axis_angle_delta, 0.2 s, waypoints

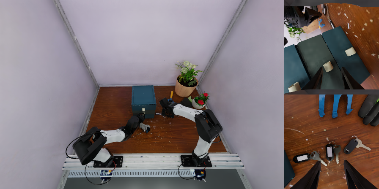R 356 -159 41, 38 -14 -91, -30 -95 2, 49. L 307 67 98, 81 -44 -39, -15 48 -86, 46. Camera -115 65 867, 65 0 -76, 0 -100 -1

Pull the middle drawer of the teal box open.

right position: 0.0 0.0 0.0; rotation: 0.41 0.74 -0.52 0.4; gripper: 4.9
left position: 0.6 -0.6 0.9; rotation: -0.42 -0.72 -0.55 2.2; gripper: 4.0
